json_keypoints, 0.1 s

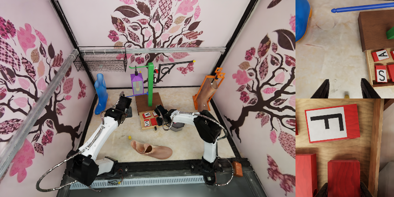R 335 -52 33, 37 6 -93, 21 -98 3, 41. L 322 222 220, 63 6 -78, 9 -100 -1, 50. Camera -137 84 911, 64 -3 -77, -4 -100 0
{"right": {"points": [290.4, -58.7, 144.5, 328.8, -21.9, 32.7, 342.0, -81.7, 34.3]}, "left": {"points": [246.6, 214.3, 313.5, 325.1, 187.3, 220.2, 318.8, 256.6, 220.7]}}

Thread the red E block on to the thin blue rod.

{"right": {"points": [291.3, -56.4, 172.6, 336.9, -37.0, 62.9, 341.1, -56.6, 63.0]}, "left": {"points": [246.3, 214.5, 313.5, 325.0, 186.9, 220.3, 318.6, 257.1, 220.7]}}
